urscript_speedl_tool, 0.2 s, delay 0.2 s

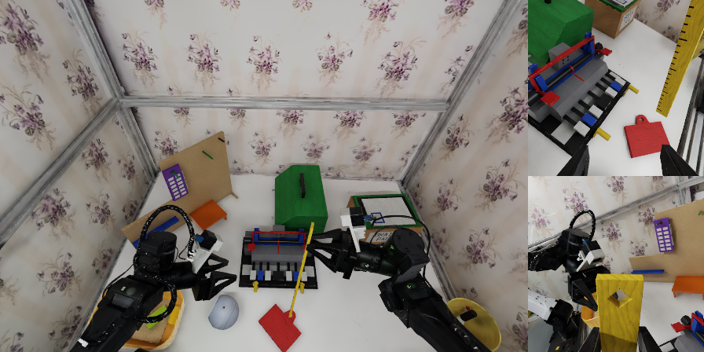R 109 533 297, -97 -3 26, 23 36 91, 25. L -96 630 276, 85 44 30, 46 -31 -83, 56. Camera 851, 0 72 70, 100 1 0

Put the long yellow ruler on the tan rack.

speedl(in_tool([-0.004, 0.000, 0.000, 0.01, -0.02, 0.04]), a=5) # right
rq_move(255) # right
speedl(in_tool([0.134, 0.021, 0.164, -1.04, 0.18, 0.39]), a=5) # left
rq_move(99) # left
